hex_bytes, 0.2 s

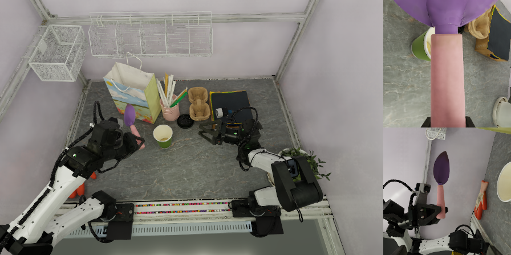R 41 722 436, -98 -4 21, 0 99 16, 70. L -197 714 375, 45 68 57, 72 -66 21, 26. Camera 955, 0 85 53, 100 0 0

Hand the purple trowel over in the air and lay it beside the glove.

8008008008008008003D08526927A9A737B4882FFF
